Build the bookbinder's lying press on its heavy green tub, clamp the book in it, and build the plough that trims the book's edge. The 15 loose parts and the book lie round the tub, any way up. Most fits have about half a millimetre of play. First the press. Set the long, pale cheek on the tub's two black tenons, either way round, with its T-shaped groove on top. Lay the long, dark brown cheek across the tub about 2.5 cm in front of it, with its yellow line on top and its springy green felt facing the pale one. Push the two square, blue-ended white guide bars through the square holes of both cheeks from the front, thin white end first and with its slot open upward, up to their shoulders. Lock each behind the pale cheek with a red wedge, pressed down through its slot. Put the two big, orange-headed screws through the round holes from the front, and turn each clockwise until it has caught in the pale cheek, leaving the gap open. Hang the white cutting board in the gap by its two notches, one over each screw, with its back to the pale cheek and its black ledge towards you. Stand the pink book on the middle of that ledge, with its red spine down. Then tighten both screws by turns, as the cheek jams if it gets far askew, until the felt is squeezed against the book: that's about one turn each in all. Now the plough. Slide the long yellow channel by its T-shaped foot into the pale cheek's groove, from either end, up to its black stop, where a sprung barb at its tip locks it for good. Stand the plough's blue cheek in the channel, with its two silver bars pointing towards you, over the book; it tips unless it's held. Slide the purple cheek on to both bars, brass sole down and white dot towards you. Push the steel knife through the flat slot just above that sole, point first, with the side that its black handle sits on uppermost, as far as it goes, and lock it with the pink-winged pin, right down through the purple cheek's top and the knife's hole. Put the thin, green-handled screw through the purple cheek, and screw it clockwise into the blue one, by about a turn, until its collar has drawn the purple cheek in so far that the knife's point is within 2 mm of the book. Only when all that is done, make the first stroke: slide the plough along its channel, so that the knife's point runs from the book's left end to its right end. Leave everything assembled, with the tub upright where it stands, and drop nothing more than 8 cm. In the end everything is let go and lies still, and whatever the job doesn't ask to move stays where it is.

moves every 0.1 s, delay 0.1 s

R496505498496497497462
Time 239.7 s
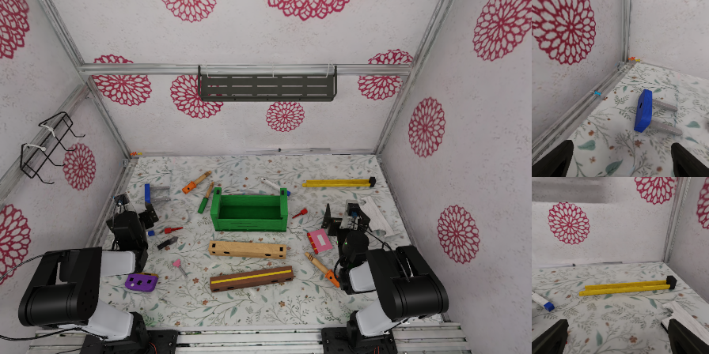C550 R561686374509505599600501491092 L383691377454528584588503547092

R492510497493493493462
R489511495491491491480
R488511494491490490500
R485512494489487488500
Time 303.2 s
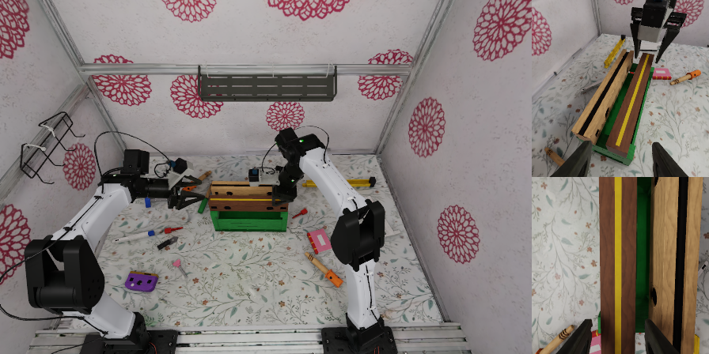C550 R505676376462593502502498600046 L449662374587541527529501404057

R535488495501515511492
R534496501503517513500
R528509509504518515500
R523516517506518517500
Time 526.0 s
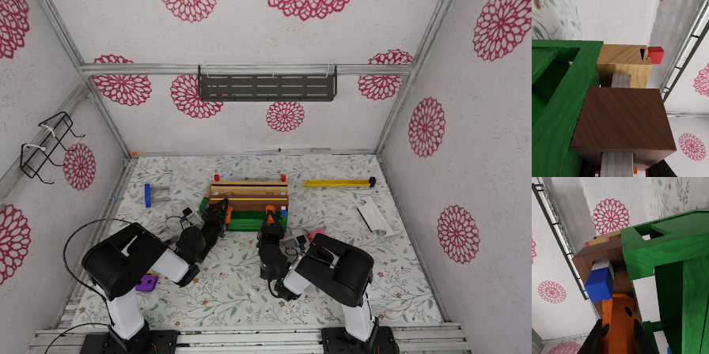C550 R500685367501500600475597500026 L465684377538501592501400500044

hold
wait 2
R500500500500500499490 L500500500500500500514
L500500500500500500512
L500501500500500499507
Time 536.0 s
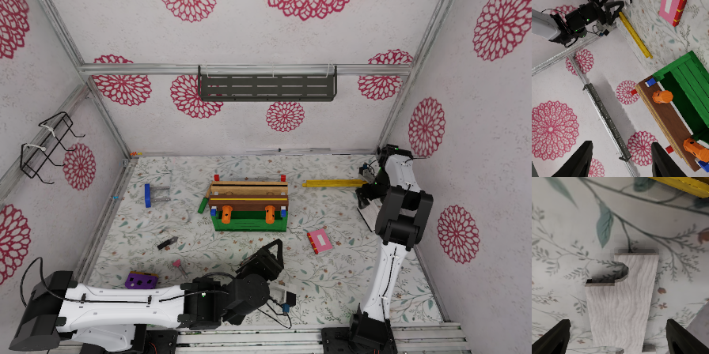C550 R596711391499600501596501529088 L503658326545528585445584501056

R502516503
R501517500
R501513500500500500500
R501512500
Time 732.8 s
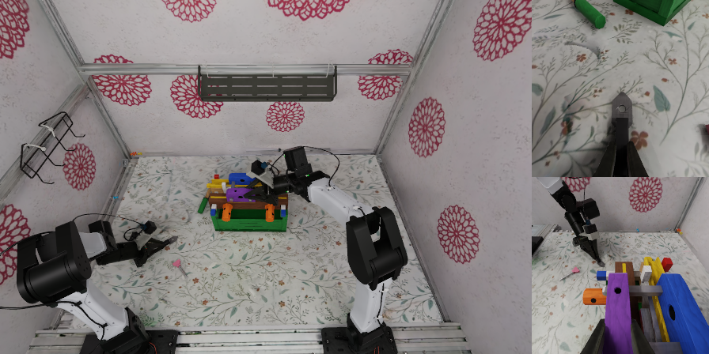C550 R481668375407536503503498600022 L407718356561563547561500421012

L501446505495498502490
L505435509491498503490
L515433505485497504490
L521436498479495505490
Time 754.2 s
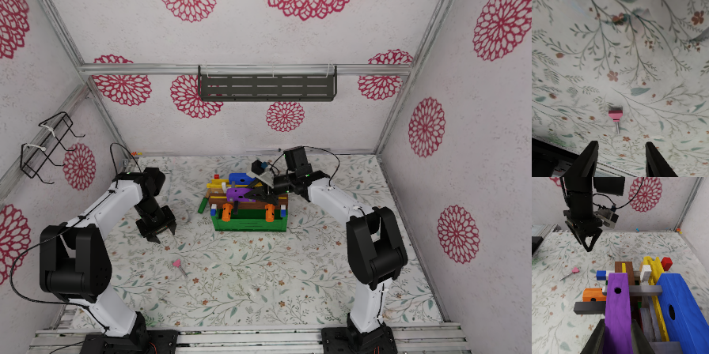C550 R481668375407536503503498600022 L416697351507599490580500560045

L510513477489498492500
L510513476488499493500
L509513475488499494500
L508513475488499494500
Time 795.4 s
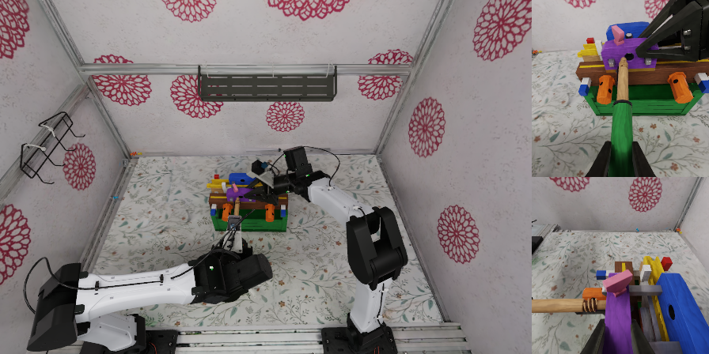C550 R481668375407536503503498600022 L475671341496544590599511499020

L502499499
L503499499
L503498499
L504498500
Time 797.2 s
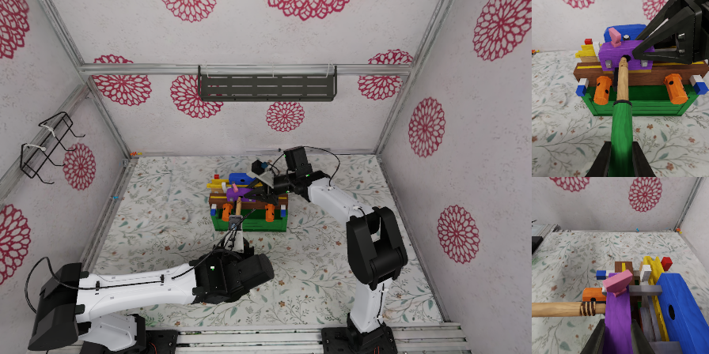C550 R481668375407536503503498600022 L477670340497544590600509499020

hold
hold
hold
hold
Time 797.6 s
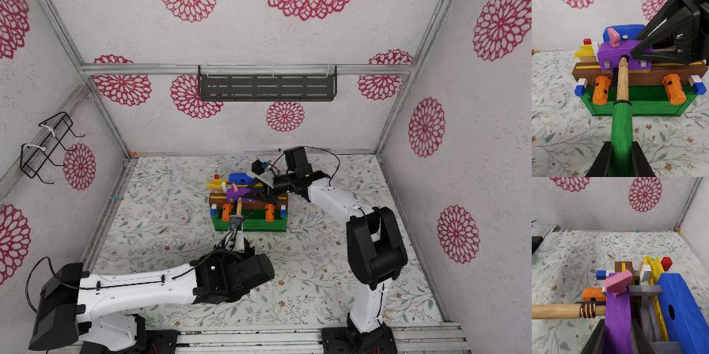C550 R481668375407536503503498600022 L477670340497543590600509499020

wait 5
L500500501
L500500501500501500490
hold
L500501501
hold
L499502501
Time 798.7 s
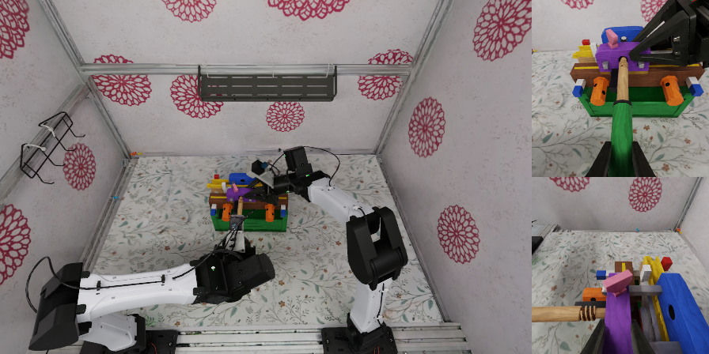C550 R481668375407536503503498600022 L478670341498543590600507498020

L499502501
L499502501
L499503500
L499503501
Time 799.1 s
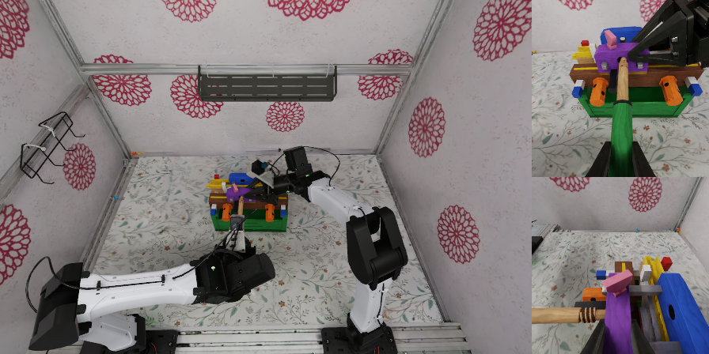C550 R481668375407536503503498600022 L478670341499543590600508498020

L499502501
L499502502
L498502502
L498501502
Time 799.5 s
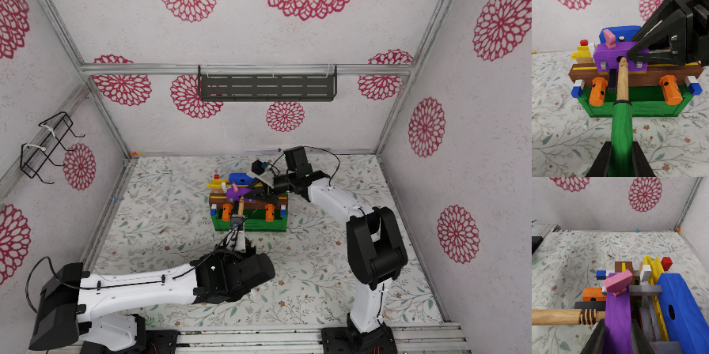C550 R481668375407536503503498600022 L478670341499543590600508497020

L499501501
L499500502
hold
hold
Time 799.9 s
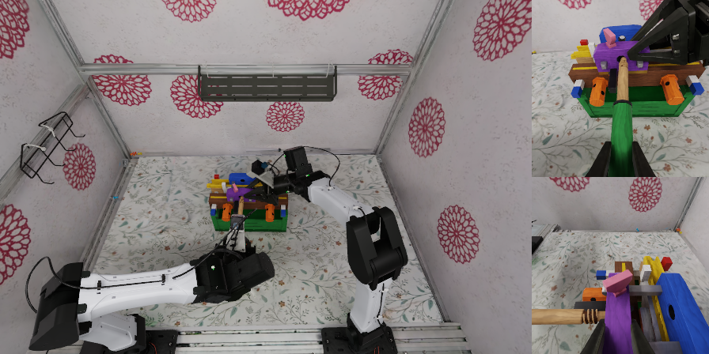C550 R481668375407536503503498600022 L478671341499543590600509497020

hold
L500500501
hold
L500500501
L500499501
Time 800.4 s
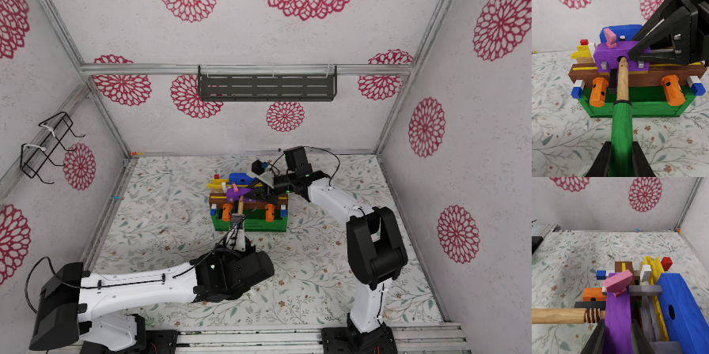C550 R481668375407536503503498600022 L478671342499544590600509497020

L500499501
L500499502
hold
hold
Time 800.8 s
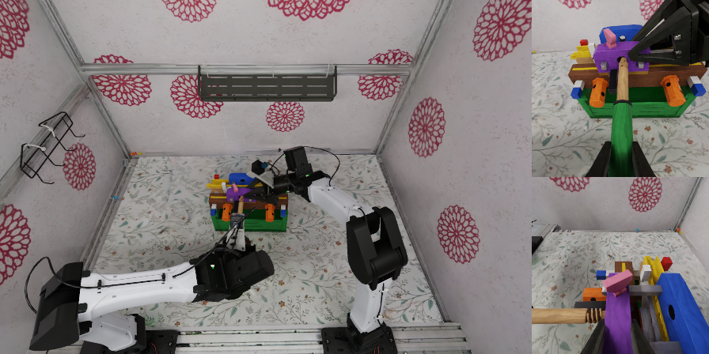C550 R481668375407536503503498600022 L478671342499544590600509497020

hold
hold
hold
L500500500500500501490
L499500501
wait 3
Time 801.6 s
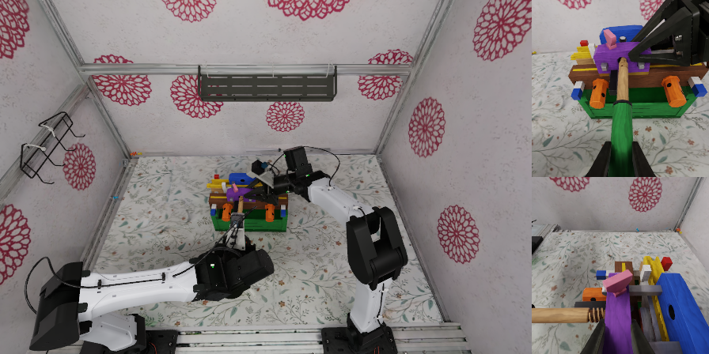C550 R481668375407536503503498600022 L478671342498544590600509497020

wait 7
L499500501
hold
hold
hold
L500500500
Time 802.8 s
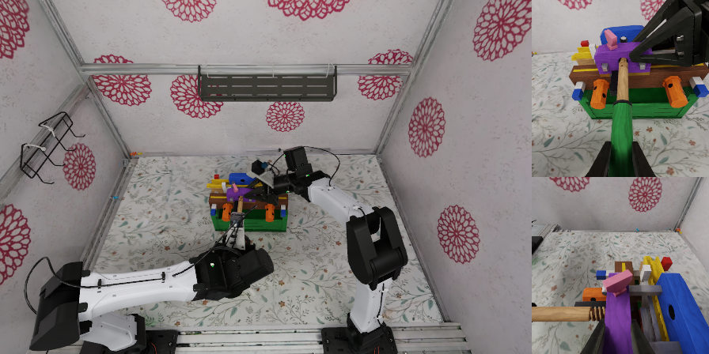C550 R481668375407536503503498600022 L477671343498544590599510497020

L499499500500499499490
hold
hold
hold
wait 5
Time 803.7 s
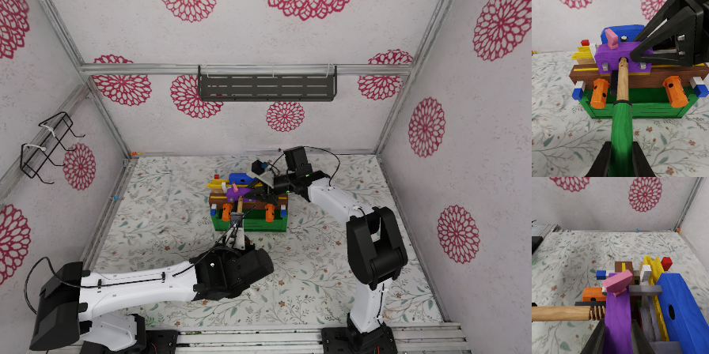C550 R481668375407536503503498600022 L477671343498544590600509498020

L500498501
L501498501
L501498501
L501498502
L501498502
L501498502
L501499501
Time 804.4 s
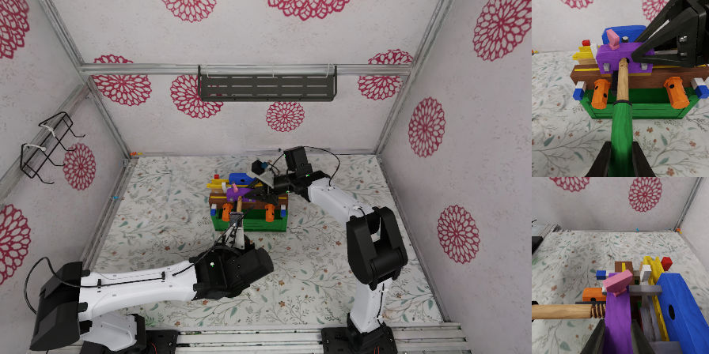C550 R481668375407536503503498600022 L477671343497544590600509498020

hold
L501499501
L501499502
L501500502
L501500502
hold
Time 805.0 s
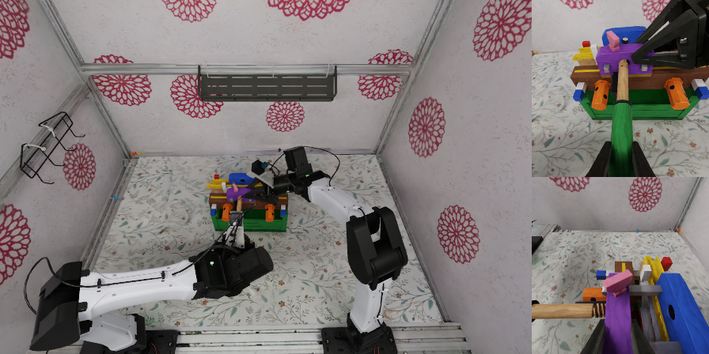C550 R481668375407536503503498600022 L477670343497544590600509498020

hold
hold
L501500502
L501500502
L501500502
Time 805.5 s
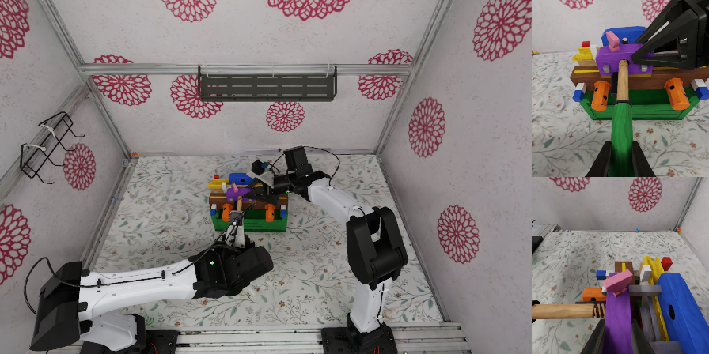C550 R481668375407536503503498600022 L477670344498544590600509498020

L501500502
L501501503
L501500503
L501500504
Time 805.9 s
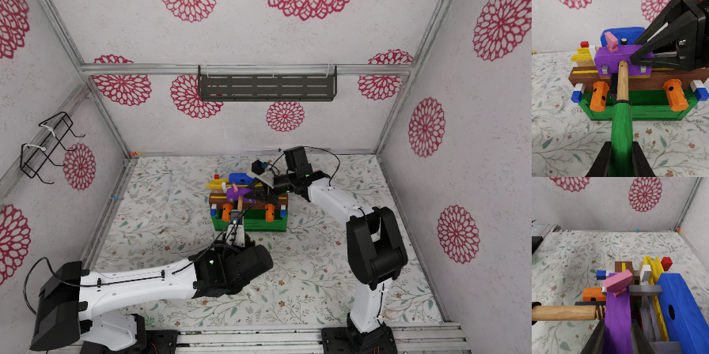C550 R481668375407536503503498600022 L477670344498544590600509498020

L501500504
L501500505
L501500505
L501500506
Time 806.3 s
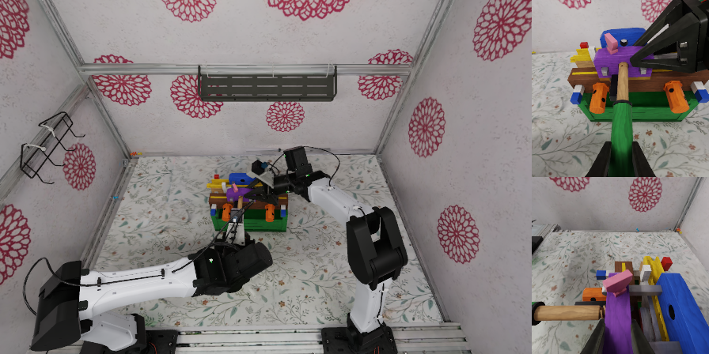C550 R481668375407536503503498600022 L477670345498544590600508498020

L501500506
L501500506
L502500507
L502500507
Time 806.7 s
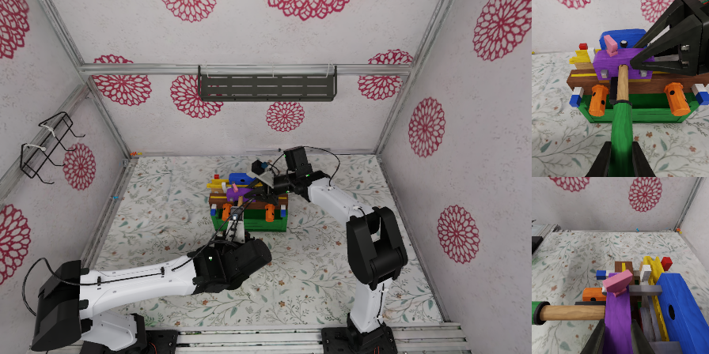C550 R481668375407536503503498600022 L477670347499545589600508497020

L502500508
L502500509
L502500509502499501490
L502500511
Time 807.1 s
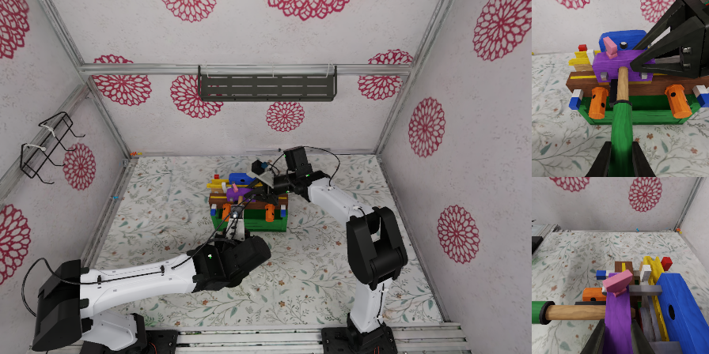C550 R481668375407536504503498600022 L477670348499545589600509497020

L503500513
L500500500500500500490
L500500500
hold
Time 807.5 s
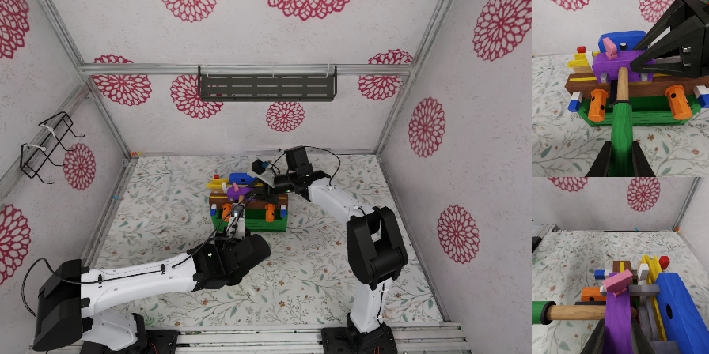C550 R481668376407536504504498600022 L477670349499545589599510496020

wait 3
L500501500
hold
L500501500501499500490
hold
hold
L500502500
L500502500502499500490
L500502500
L500503500
L500503501
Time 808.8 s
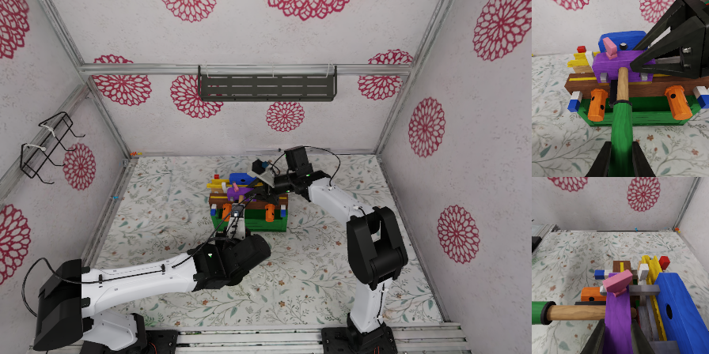C550 R481668376407536504504498600022 L477670349499545589599510496020

L500501504
L500500506501499499490
L500499507
L501497509500500498490
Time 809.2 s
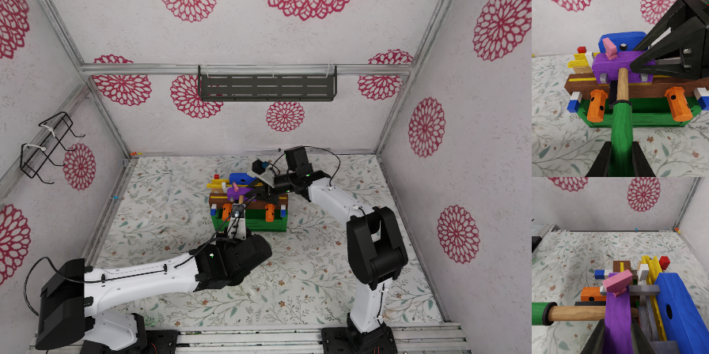C550 R481668376407536504504498600022 L478670349498544590600510497020

L503496510
L503496509
L503494510500501497490
L500500500500500500490
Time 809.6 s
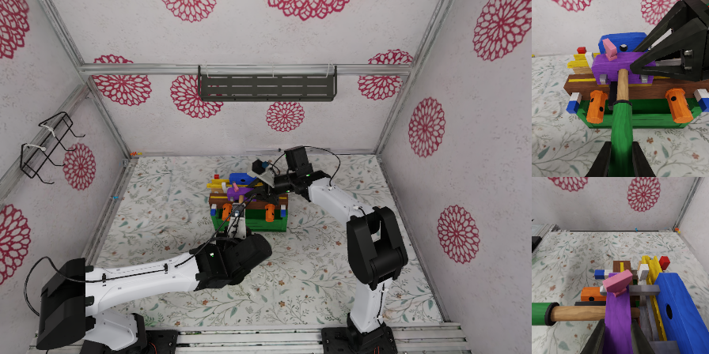C550 R481668376407536504504498600022 L478670350498544590600509498020

hold
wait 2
R500500500500500500514
R500501499
hold
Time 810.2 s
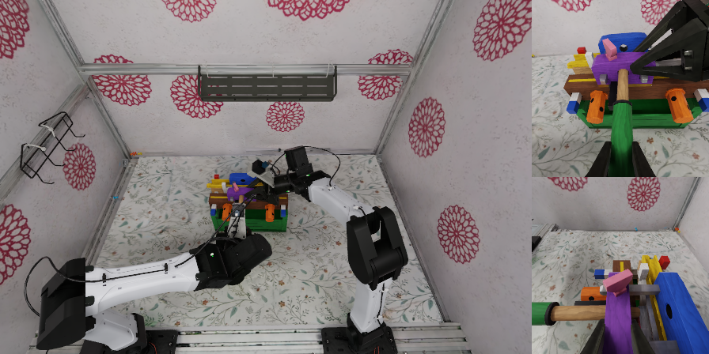C550 R482669375407537504504499600028 L478670350498544590600509498020

R498494502503499502491
R498495502502499502491
R498495502502499502495
R499495501
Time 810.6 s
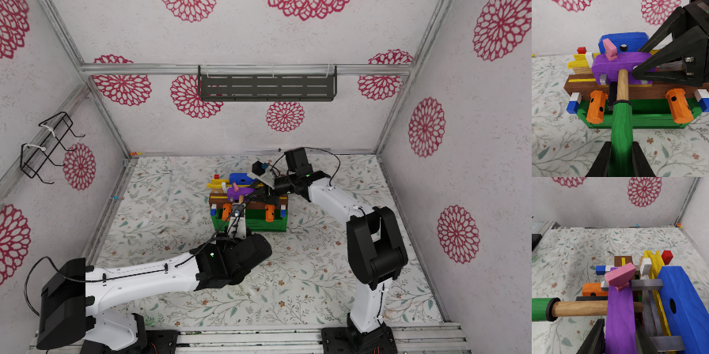C550 R482670375408538504504499600027 L478670350498544590600509498020

R498495501
R499495501
R499495501
R499495501
R499495501
R499496501
R499496501
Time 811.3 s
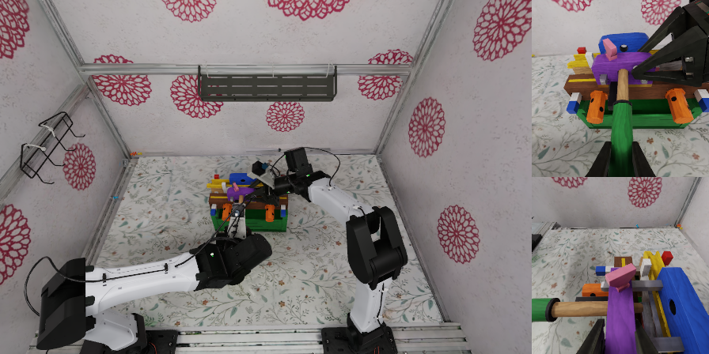C550 R482670375407537504504499600027 L478670350498544590600509498020

R499496501
R500496501
R500496501
R500496501
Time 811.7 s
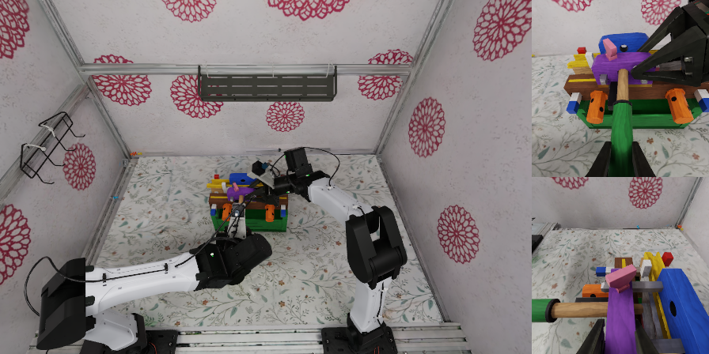C550 R482670375407537503503499600027 L478670350498544590600509498020

R500496500
R500498500
hold
hold
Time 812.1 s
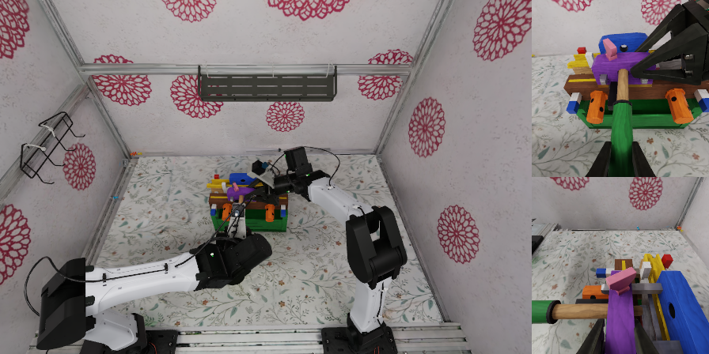C550 R482669375407536503503499600027 L478670350498544590600509498020

L499502502
L498504503500501501490
L497503505
L497501505501502500490
L497501505
L496500504
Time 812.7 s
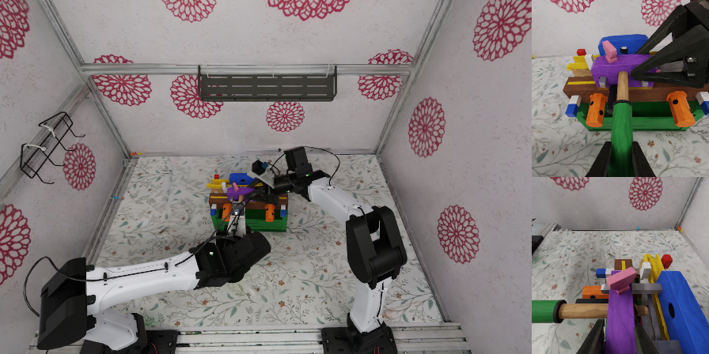C550 R482669375407536503503499600027 L477671351498543590600509497020

L498501504
L499503505
L500502505
L501501505
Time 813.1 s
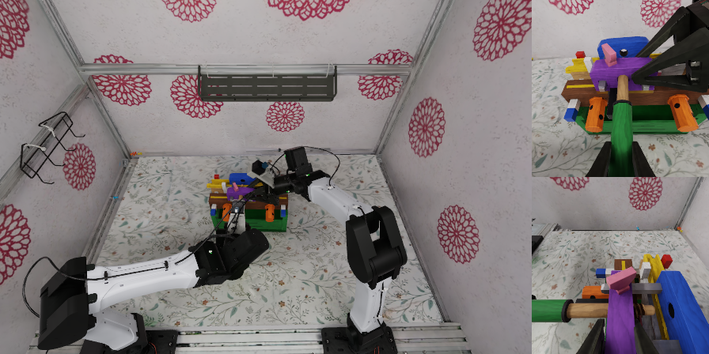C550 R482669376407536503503498600027 L477671353499542591600509497020

L502499506
L503498506500500499490
L504498507
L504498507
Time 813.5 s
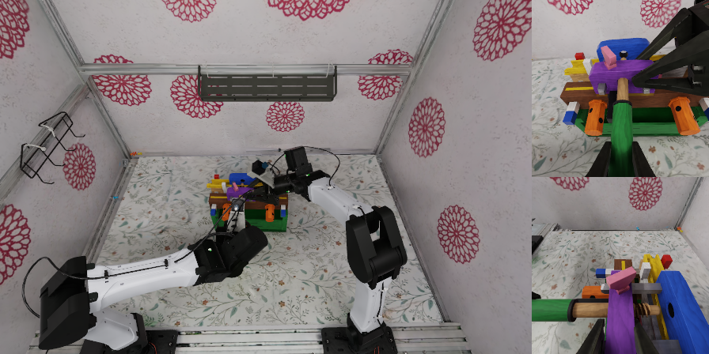C550 R481669376407536503503498600027 L477671355499543590600509497020

L503498507
L503498506
L503498507
L504498507
